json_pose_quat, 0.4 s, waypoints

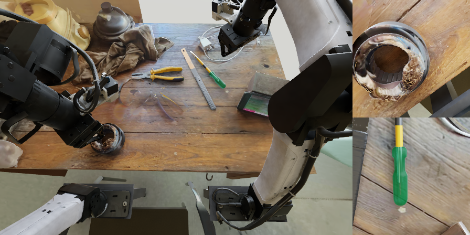R 443 -173 175, 18 4 -98, 57 -82 8, 50. L 179 197 185, 7 -5 -100, -66 -75 -1, 57. Camera 54 -14 559, 38 1 -92, 2 -100 -1
{"right": {"position": [0.443, -0.173, 0.175], "rotation": [0.010, 0.949, 0.302, 0.093], "gripper": 0.050}, "left": {"position": [0.179, 0.197, 0.185], "rotation": [0.010, 0.934, -0.355, 0.041], "gripper": 0.057}}

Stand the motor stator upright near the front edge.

{"done": true}
